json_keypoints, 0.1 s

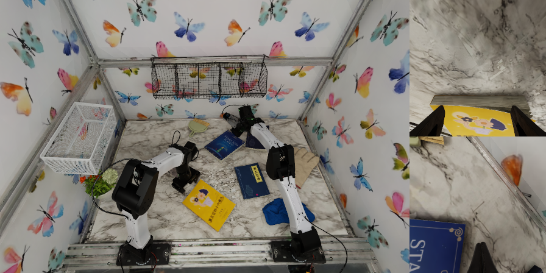R 640 -122 36, 58 27 -77, 69 -66 29, 0. L 267 134 41, -15 -13 -98, 77 -64 -3, 79. Camera -122 64 878, 64 -1 -77, -2 -100 0
{"right": {"points": [570.3, -154.1, 127.9, 633.1, -115.2, 32.8, 647.0, -128.3, 38.7]}, "left": {"points": [284.7, 150.0, 158.5, 305.2, 102.7, 39.5, 229.3, 165.7, 42.2]}}

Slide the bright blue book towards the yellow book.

{"right": {"points": [569.2, -154.2, 110.6, 630.4, -113.9, 15.1, 644.5, -127.0, 20.6]}, "left": {"points": [289.1, 158.3, 187.8, 314.6, 111.0, 69.5, 236.9, 173.3, 69.7]}}
